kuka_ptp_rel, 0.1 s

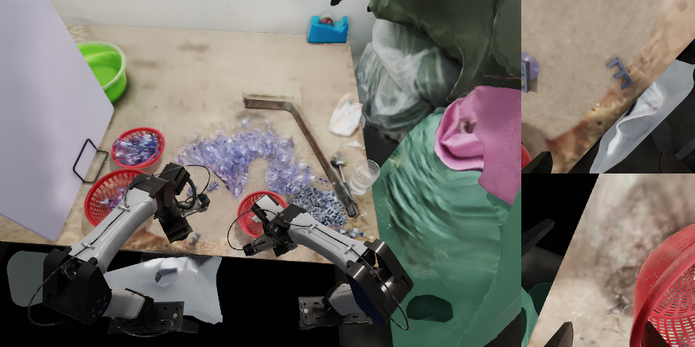R joints 41 84 51 -51 4 -71, 202 -120 59, 13 2 -99, 92 38 13, 52. L joints -22 87 68 -72 0 38, 235 186 122, -1 0 -100, -87 -50 1, 80. Camera -81 -49 957, 51 -2 -86, -3 -100 1

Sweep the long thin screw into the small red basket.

R: PTP_REL {A1 0.13, A2 -0.91, A3 2.33, A4 -2.95, A5 0.10, A6 0.40}
R: GRIP(69.7)
L: GRIP(80.0)
